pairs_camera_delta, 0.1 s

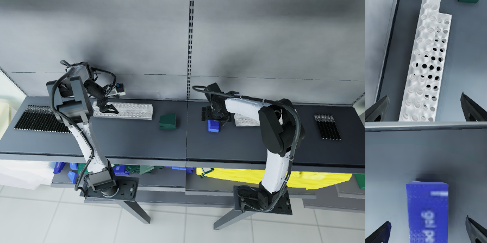R 155 -17 974, 1 22 98, 100 3 -2, 91. L -324 -86 974, 49 42 76, 12 84 -54, 91. Camera 855, 2 -54 -84

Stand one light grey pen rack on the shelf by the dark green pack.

R: position x=-2 y=-7 z=-5 rotation rx=+0.3 ry=-0.1 rz=+0.1 grip=+1 | L: position x=+4 y=+5 z=+7 rotation rx=+0.2 ry=-0.2 rz=+0.1 grip=+1
